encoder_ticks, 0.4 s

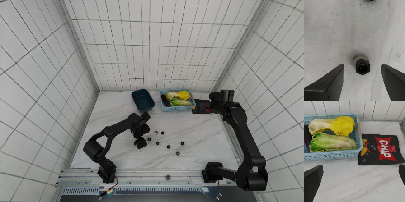R joints 0 69 75 -45 0 -1, 350 -304 292, 77 0 -64, 1 -100 1, 86. L joints -36 93 62 -60 0 28, 216 147 61, -2 2 -100, -90 -43 1, 42. Camera -143 68 880, 66 -2 -75, 0 -100 2
2050,2837,2905,1532,2049,2036,86,1637,3109,2751,1361,2044,2367,42

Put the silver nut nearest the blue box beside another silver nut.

2050,2837,2905,1532,2049,2036,86,1632,3120,2775,1342,2044,2367,41
